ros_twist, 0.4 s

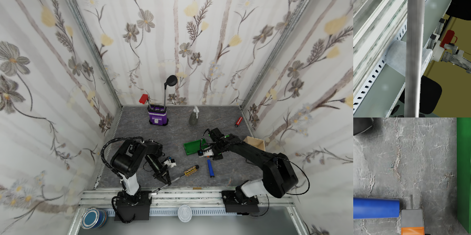R 234 -163 72, 8 17 -98, 98 18 11, 17. L 62 107 99, -71 -62 -33, -2 -45 89, 11. Camera -112 73 897, 63 -2 -78, -1 -100 1

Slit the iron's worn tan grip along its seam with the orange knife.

right_twist: {linear: {x: 0.031, y: -0.078, z: -0.032}, angular: {x: 0.52, y: 0.11, z: -0.44}}
right_gripper: {position: 0.000}
left_twist: {linear: {x: 0.065, y: -0.016, z: -0.015}, angular: {x: -0.12, y: -0.45, z: -0.31}}
left_gripper: {position: 0.000}
